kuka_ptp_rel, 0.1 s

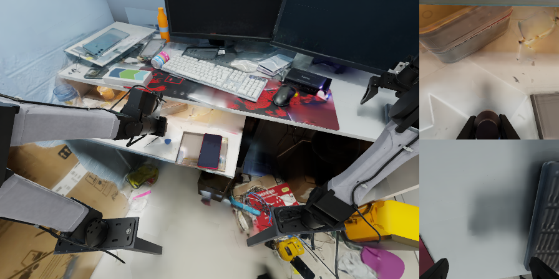R joints -43 114 120 -90 1 -11, 287 -579 211, 8 -6 -100, -53 -85 1, 88. L joints -28 89 42 -1 -7 -8, 356 155 75, 65 -19 -74, -29 -96 -1, 26. Camera -89 14 578, 59 -7 -81, -7 -100 3

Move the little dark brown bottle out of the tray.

R: GRIP(87.1)
L: PTP_REL {A1 1.93, A2 1.06, A3 0.21, A4 0.72, A5 1.35, A6 1.35}
L: GRIP(0.0)
